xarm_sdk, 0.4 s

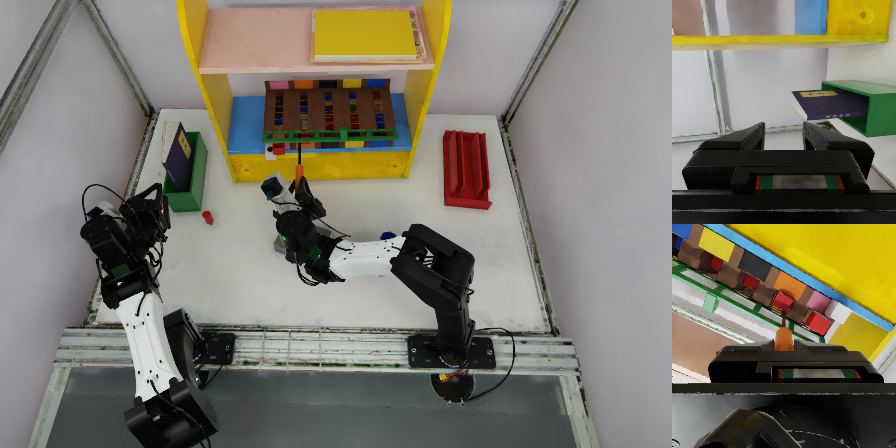R 332 55 213, 100 5 -4, -7 88 -47, 18. L 271 349 250, 98 -8 -16, -16 2 -99, 35. Camera -198 -24 969, 49 -1 -87, 1 -100 1
right.set_servo_cartesian([331.6, 55.3, 213.3, -95.3, 61.6, -91.6])
right.set_gripper_position(166)
left.set_servo_cartesian([271.1, 349.5, 250.5, -99.4, 0.2, -94.9])
left.set_gripper_position(322)

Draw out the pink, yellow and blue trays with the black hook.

right.set_servo_cartesian([295.5, 46.9, 211.4, -101.3, 74.9, -97.9])
right.set_gripper_position(0)
left.set_servo_cartesian([271.1, 349.5, 250.6, -99.4, 0.2, -94.9])
left.set_gripper_position(331)
